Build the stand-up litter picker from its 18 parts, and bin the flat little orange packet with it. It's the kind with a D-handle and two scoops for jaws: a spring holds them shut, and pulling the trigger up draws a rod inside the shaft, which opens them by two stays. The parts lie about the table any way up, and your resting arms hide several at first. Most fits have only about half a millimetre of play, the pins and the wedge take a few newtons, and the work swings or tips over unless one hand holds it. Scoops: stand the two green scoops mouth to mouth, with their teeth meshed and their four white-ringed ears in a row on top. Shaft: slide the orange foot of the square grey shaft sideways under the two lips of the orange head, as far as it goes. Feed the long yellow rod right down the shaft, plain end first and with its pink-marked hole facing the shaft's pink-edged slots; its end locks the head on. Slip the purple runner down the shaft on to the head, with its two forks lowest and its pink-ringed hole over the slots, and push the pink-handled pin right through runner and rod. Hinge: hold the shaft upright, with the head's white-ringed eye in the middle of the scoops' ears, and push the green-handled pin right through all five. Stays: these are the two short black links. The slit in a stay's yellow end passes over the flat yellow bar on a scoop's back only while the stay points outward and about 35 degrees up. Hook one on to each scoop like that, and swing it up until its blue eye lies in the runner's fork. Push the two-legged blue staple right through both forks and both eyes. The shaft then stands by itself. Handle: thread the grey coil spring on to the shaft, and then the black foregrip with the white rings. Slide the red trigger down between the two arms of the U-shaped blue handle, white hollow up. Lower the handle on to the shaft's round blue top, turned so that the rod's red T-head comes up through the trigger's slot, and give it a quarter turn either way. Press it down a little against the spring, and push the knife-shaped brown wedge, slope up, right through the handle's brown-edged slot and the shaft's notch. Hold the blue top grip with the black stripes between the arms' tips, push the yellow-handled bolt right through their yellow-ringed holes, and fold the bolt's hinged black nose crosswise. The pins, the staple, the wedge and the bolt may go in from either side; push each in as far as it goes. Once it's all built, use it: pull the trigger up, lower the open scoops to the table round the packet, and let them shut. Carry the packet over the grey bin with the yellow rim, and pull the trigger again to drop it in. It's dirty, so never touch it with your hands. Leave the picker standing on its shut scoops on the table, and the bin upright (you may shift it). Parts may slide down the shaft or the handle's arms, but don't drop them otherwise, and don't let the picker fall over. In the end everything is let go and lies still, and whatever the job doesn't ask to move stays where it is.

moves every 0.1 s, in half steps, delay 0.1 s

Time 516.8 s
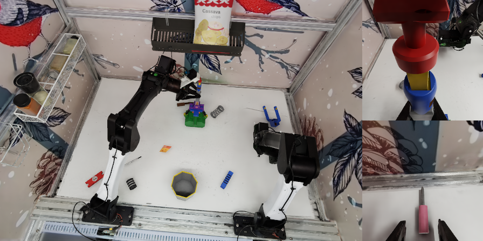C558 R632730341586550489487501401037 L524678396592538491490501401018

R510524499
R506520497
R503514497
R499510499
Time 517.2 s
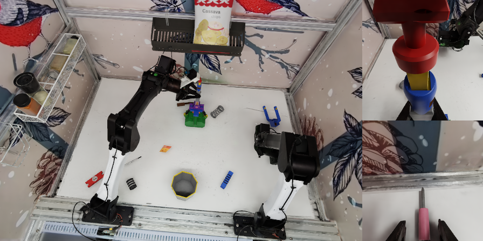C558 R634732341586550489487501401037 L524678396592538491490501401018

R499508499
R499510496
R499510496
R499508496
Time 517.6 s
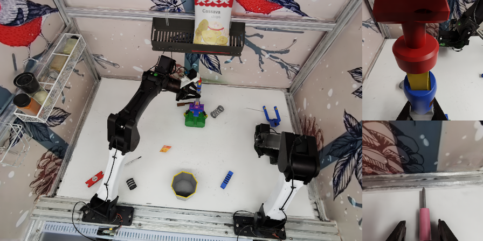C558 R634732341586550490488501401037 L524678396592538491490501401018

R499504499
hold
hold
hold
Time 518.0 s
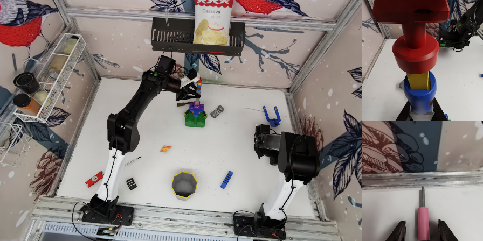C558 R634732341586550490488501401037 L524678396592538491490501401018

hold
R500502500500500500463
R500502500500500500463
R500502500500500500485
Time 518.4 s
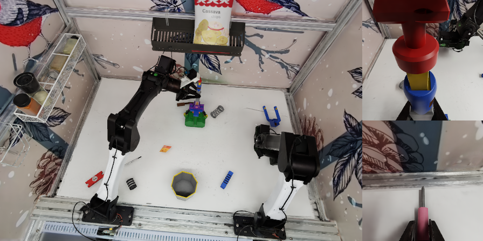C558 R634733341586550490488501401012 L524678396592538491490501401018

R500502500500500500489
R500502500500500500489
R499500501500500500489
R499500499
R499500499
R500500500
hold
R487474501
R476448501499498501490
R448428506500488503490
